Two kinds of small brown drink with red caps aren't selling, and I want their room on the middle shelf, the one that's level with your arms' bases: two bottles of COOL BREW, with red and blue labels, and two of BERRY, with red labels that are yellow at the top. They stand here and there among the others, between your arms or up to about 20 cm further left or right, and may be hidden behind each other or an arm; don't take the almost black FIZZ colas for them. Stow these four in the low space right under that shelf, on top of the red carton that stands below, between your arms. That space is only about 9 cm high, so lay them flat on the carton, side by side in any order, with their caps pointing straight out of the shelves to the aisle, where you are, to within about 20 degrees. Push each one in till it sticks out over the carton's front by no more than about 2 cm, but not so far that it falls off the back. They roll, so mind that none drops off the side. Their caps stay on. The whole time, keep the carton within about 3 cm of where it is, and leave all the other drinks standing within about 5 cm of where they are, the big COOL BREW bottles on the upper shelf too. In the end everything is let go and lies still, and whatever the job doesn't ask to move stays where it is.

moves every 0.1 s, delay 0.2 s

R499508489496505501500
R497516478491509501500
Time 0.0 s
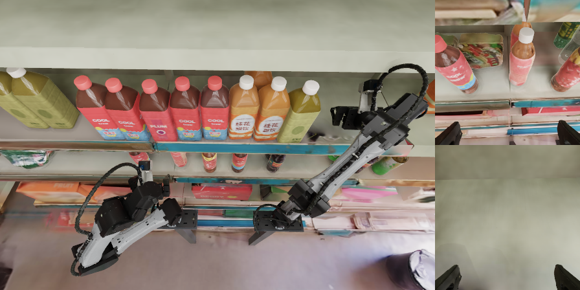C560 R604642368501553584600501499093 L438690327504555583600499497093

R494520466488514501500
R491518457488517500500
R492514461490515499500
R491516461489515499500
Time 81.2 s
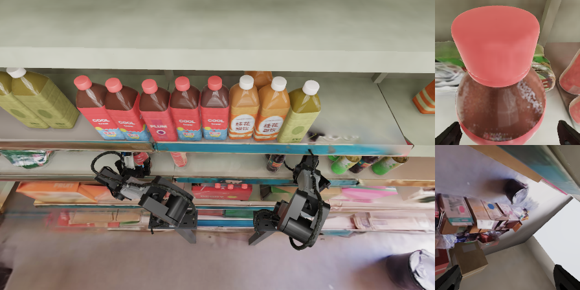C560 R610734322565575484570451552092 L407716359503542591600498497093

L496501509500497501500
L495500510500497502500
L494498510500497503500
L494499507500497503500
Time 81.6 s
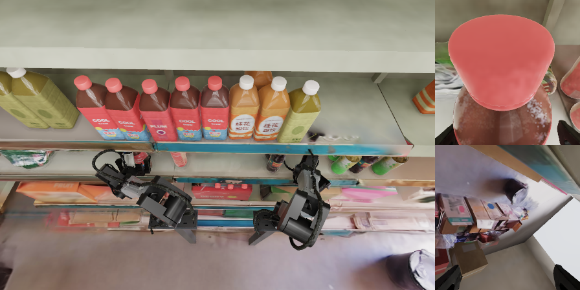C560 R610734322565574484570451552092 L407716362504542591600497497093

L493500504500496503500
L493500503500496503500
L494500503500497503500
L495501502499497503500
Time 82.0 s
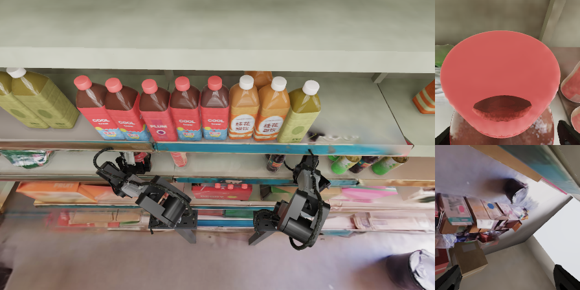C560 R610734322565574484570451552092 L407716363504541591600497497093

L496502502499497503500
L496502501499498502500
L497502500
L499502499
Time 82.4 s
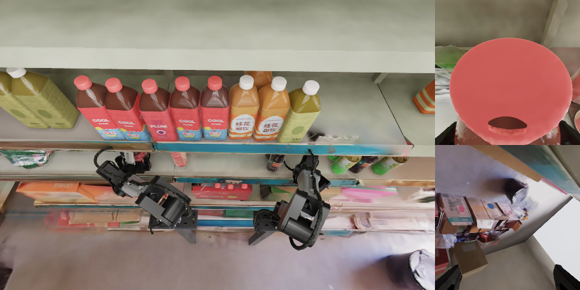C560 R610734322565574484570451552092 L406715364502542591600499499093

hold
L501502499
hold
hold
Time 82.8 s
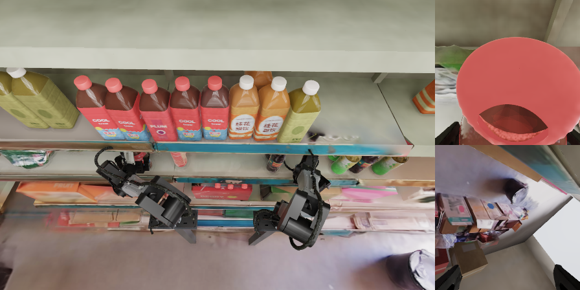C560 R610734322565574484570451552092 L406716364501542591600499500093

hold
L501500500500500500460
L501500500500500500460
L501500500500500500460
L500500500500500500460
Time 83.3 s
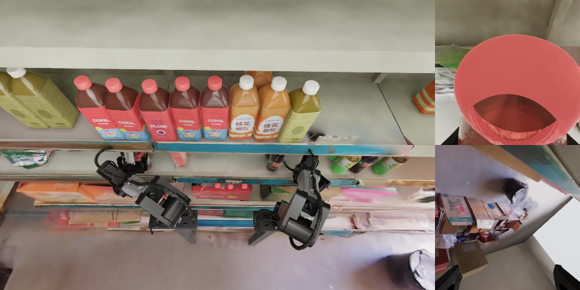C560 R610734322565574484570451552092 L406716364501542591600499499064

L500500500500500500460
L500500500500500500460
L501484500505503503490
L502468500510506507490
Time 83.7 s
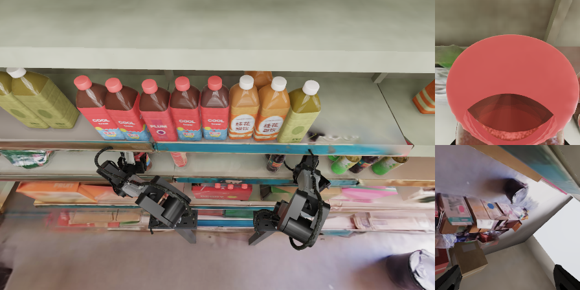C560 R610734322565574484570451552092 L406716364501542591600499499063

L515469494511510511490
L526470487512514516490
L538471486513519521490
L546473487513522523490
L538475494512521520490
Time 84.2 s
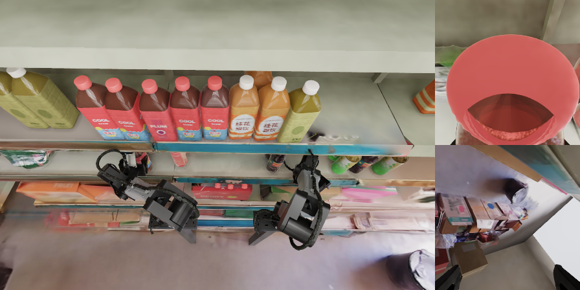C560 R610734322565574484570451552092 L410714359501541591600506496063

L535474496509520522490
L532473497506519524490
L538473496505522527490
L542474496503523528490
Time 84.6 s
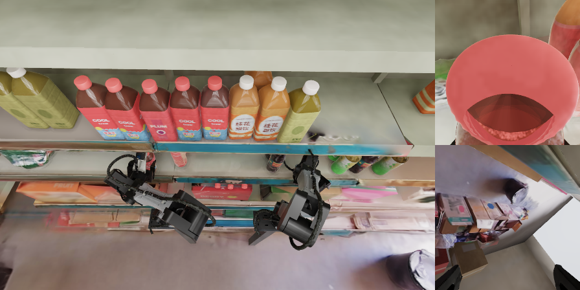C560 R610734322565574484570451552092 L420714355507541591596521483063

L541477496501524526490
L538478496500523525490
L535479496500523524490
L534480496500522523490
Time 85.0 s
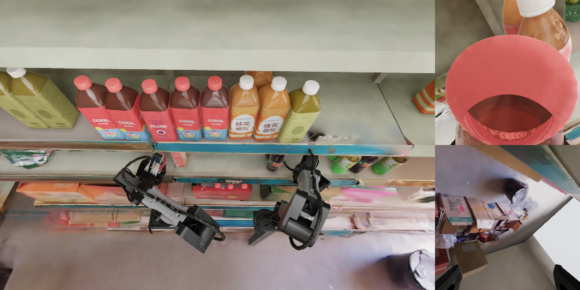C560 R610734322565574484570451552092 L433713352518548586584538461063

L532479496500522522490
L531478497500521521490
L529477497501521520490
L528477498502520519490
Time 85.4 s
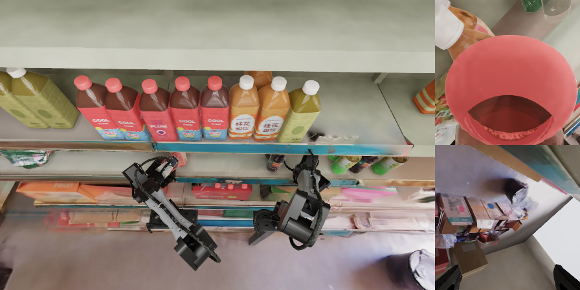C560 R610734322565574484570451552092 L446714349528559576565547440063

L527477497503519518490
L526476497504518517490
L526477497504517516490
L525479498503516514490
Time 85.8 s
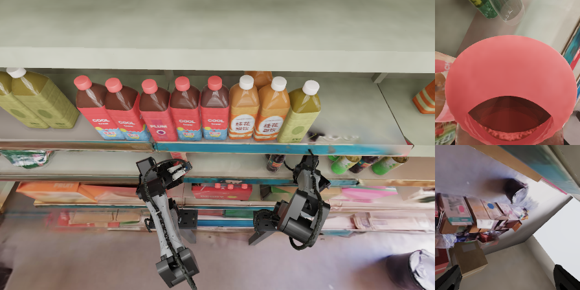C560 R610734322565574484570451552092 L457715344536569562539549422063

L524481498503515513490
L522482499503513512490
L523483501504513511490
L524483502505513510490
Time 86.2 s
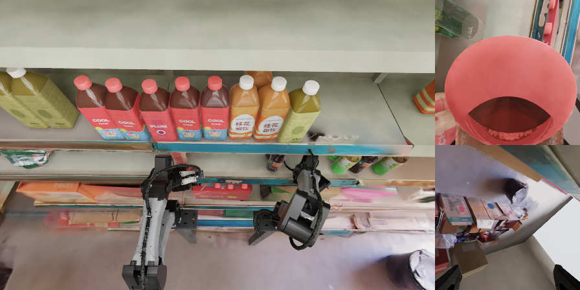C560 R610734322565574484570451552092 L467717338539580546511546412063

L525487501504512510490
L525490500503512509490
L526494499503512509490
L527497498503511508490
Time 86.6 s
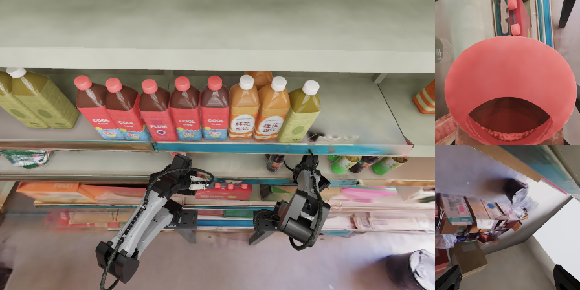C560 R610734322565574484570451552092 L475721331535589531484538409063

L528500496503512508490
L529502494502513508490
L528505493501513508490
L528508492501513509490
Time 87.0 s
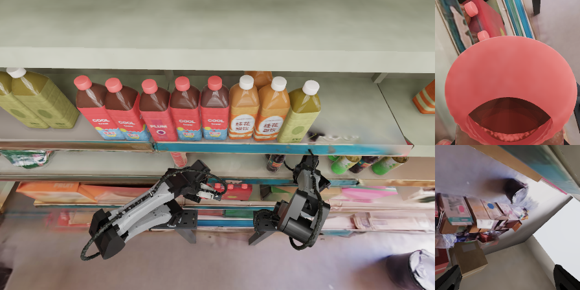C560 R610734322565574484570451552092 L481728323524596517460525412063

L527510492502514509490
L528510493502515508490
L526513495502516509490
L524515497502516510490
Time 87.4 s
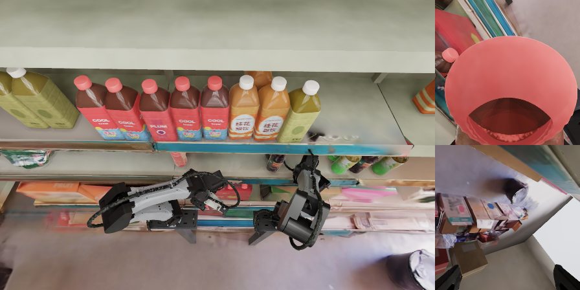C560 R610734322565574484570451552092 L485737316509599507440511420063

L521518500503518511490
L518519503504519511490
L513520508505520513490
L509521511505521514490
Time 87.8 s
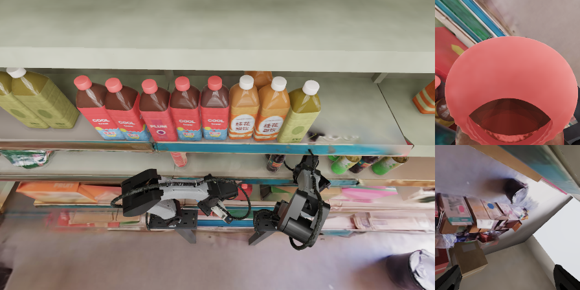C560 R610734322565574484570451552092 L489746313494600504427498432063

L503520517506522515490
L498519521506523516490
L491515526507524518490
L487512529508524519490
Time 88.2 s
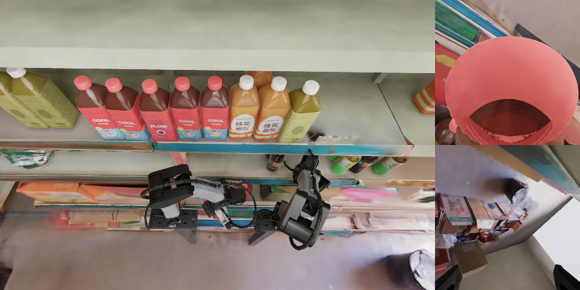C560 R610734322565574484570451552092 L490756314480598508416487447063

L480508531508524521490
L474506533508524522490
L469503535508524524490
L466500537509524525490
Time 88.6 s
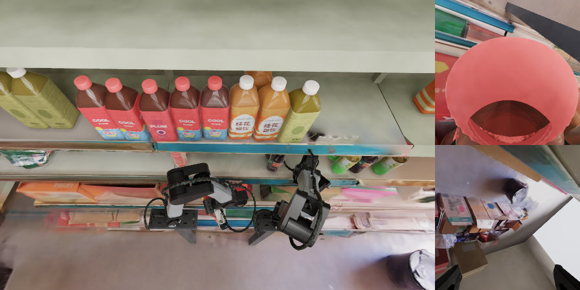C560 R610734322565574484570451552092 L487763320469593517409476465063

L464498540509525526490
L462496542510525527490
L469494544510522524490
L477492543509518521490
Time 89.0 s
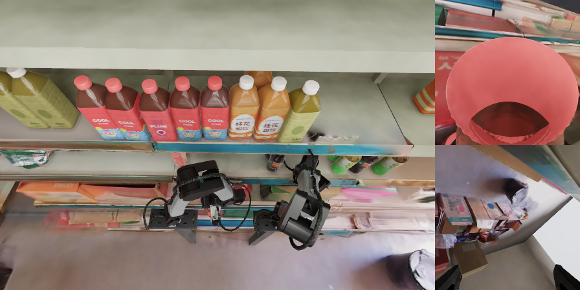C560 R610734322565574484570451552092 L481767329460587529409464481063

L485491540509515517490
L489490536508513515490
L491489527507510513490
L492492517504507511490
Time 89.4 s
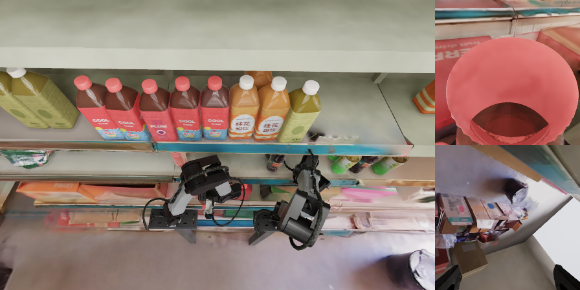C560 R610734322565574484570451552092 L478768338456582538411456490063

L491494510502505510490
L489496506501504509490
L488497504500502509490
L488498502499502508490
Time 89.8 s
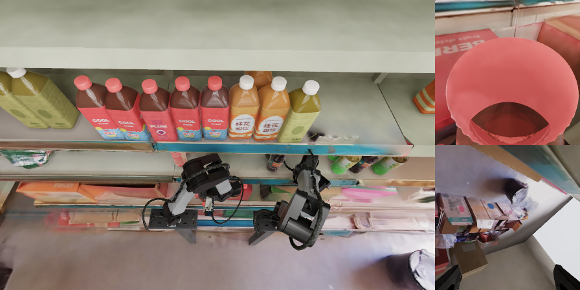C560 R610734322565574484570451552092 L478770341457581539411456494063

L487500500498501508490
L488500499497501507490
L488498500498501507490
L488498500498501508490
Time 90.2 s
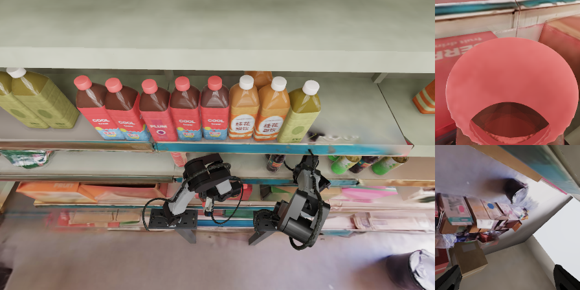C560 R610734322565574484570451552092 L479771340457582538410456495063

L487497499498501508490
L487497499498501508490
L488497500498501508490
L487497499498501508490
L488497499498501507490
L489497499498501506490
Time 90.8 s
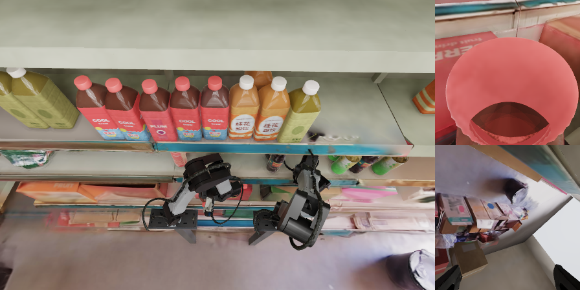C560 R610734322565574484570451552092 L479771341457582539411455495063

L489497498499500506490
L491497497499500505490
L492498497499500504490
L494498497
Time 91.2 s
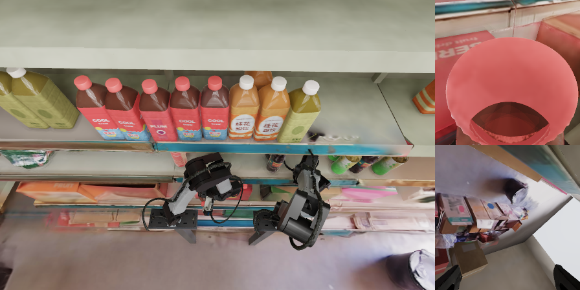C560 R610734322565574484570451552092 L477771341454580539412452496063

L496499497
L498499498
hold
hold
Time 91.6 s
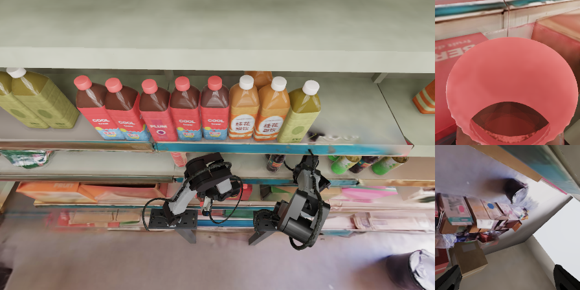C560 R610734322565574484570451552092 L475770341452579538414450496063

L502500500
L503500501
L503500501
L503500501
L503500501
L503500501
L503500501
L503500501501500499531
L503500501501500499531
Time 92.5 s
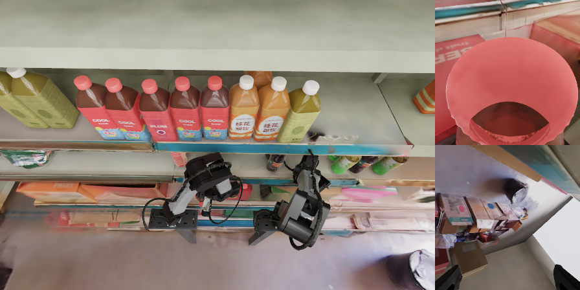C560 R610734322565574484570451552092 L475770340451579537414449496063

L502500501501500499527
L504501501
L504502501
L504502501
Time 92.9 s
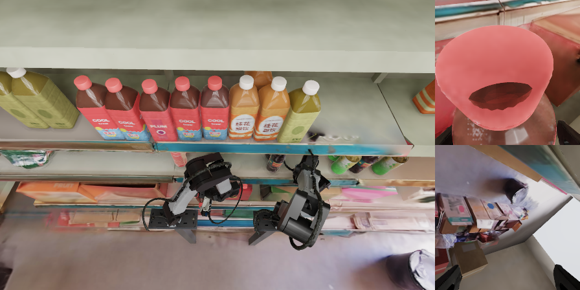C560 R610734322565574484570451552092 L474770340451578538415448496092

L504501501
L504501501
L504501501
L502503493503502502500
L499504486505504507500
L497507480507505510500
L493509478508505512500
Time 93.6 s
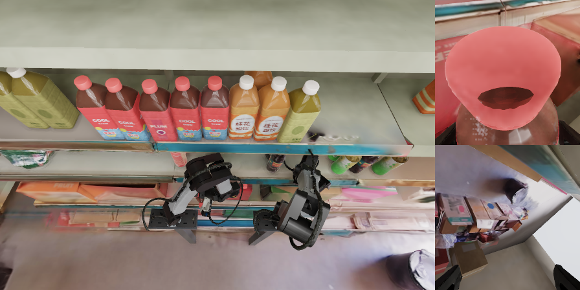C560 R610734322565574484570451552092 L476770339452578541414448497092

L491507482508503511500
L491505485508502510500
L491502489508502510500
L491501490508502510500
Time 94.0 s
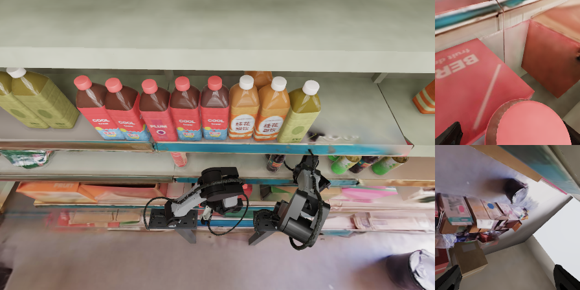C560 R610734322565574484570451552092 L477774332449570550419442500092

L492500491508503511500
L492499491508504511500
L493496491509505512500
L494494490509506512500
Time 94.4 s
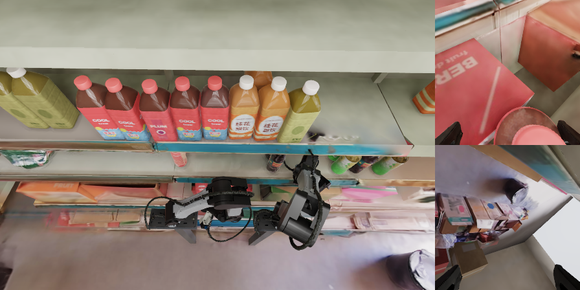C560 R610734322565574484570451552092 L477776329447563557423436499093

L494489489510507513500
L492484488510507515500
L486478489510506516491
L483475490510505517491
